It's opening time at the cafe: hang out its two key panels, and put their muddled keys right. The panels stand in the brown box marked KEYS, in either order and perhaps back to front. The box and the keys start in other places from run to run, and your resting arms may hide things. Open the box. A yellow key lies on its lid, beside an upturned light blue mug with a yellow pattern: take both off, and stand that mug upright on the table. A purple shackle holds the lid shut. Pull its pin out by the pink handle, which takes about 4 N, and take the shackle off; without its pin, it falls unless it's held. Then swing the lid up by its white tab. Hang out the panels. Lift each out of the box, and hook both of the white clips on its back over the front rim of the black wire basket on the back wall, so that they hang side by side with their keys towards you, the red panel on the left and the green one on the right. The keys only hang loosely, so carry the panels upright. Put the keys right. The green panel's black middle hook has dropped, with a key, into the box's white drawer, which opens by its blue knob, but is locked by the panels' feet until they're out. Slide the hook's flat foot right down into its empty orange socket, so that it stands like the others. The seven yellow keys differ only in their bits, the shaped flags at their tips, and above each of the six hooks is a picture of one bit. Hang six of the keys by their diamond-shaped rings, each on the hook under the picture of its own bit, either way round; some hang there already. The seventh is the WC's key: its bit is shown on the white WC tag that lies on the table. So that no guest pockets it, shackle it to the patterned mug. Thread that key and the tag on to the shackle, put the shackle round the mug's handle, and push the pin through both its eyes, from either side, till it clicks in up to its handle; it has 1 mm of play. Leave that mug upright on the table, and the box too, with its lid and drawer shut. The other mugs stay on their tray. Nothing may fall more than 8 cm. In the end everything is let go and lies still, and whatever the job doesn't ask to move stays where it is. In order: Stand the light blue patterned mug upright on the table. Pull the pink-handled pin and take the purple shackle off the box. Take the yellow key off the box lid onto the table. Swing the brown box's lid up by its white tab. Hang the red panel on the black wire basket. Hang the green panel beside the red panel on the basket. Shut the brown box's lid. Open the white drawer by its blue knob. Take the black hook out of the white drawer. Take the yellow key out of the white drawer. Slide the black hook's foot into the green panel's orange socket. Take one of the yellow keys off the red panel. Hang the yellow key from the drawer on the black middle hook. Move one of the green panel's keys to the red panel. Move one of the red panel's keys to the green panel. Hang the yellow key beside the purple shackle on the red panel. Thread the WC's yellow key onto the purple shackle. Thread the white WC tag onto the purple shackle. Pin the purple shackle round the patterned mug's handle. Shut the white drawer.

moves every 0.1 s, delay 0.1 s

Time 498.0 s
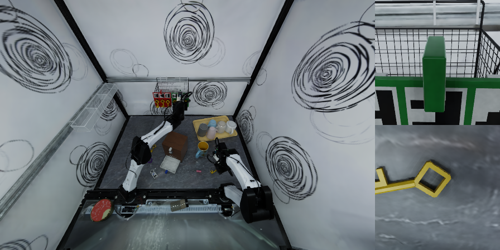C550 R559703316509600498595492531045 L485630427497501600600502503004

R493496516504528505500
R493496517504528505500
R493496516504521505500
R494496517505520505500
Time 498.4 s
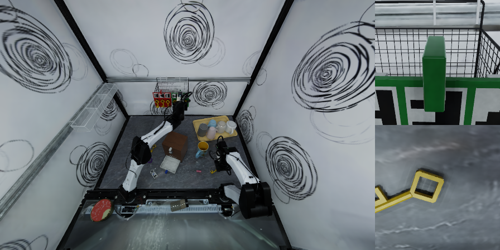C550 R558703318506600496600494506045 L485630427497501600600502503004

R494496518505521505500
R494496517505518504500
R494495518505518504500
R494495517505518504500
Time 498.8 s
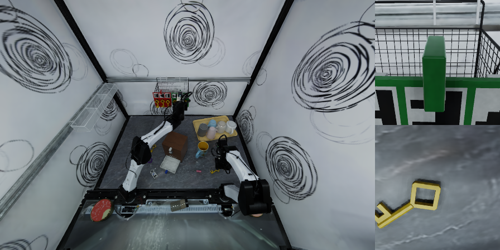C550 R558703320504600497599496486045 L485630427497501600600502503004

R494496515504514504500
R495496513504509504500
R495496512504505503500
R495496511504503503500
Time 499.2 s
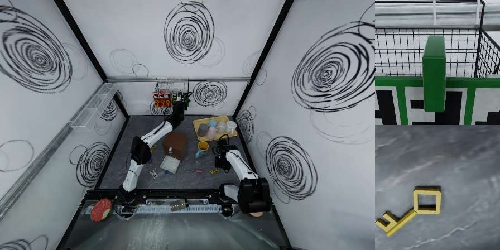C550 R558703321503600497597497476045 L485630427497501600600502503004

R495496511504502503500
R496496511504501503500
R496496509503500502500
R498498506
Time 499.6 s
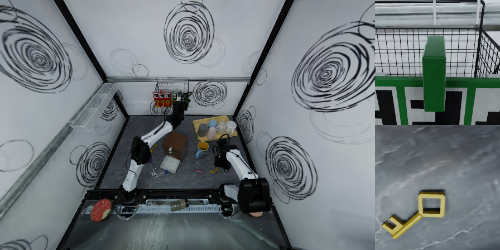C550 R557702323501600499597499474045 L485630427497501600600502503004

R499499503
hold
hold
hold
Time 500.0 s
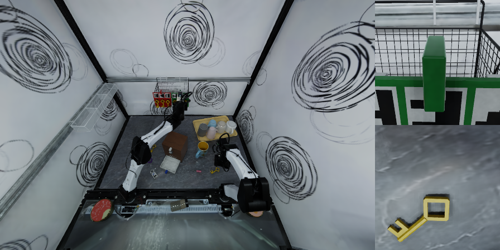C550 R556702324500600500597500474045 L485630427497501600600502503004

hold
L500503502
L499506503500501500497
L500509503
L500512503
L499506502
L499503502
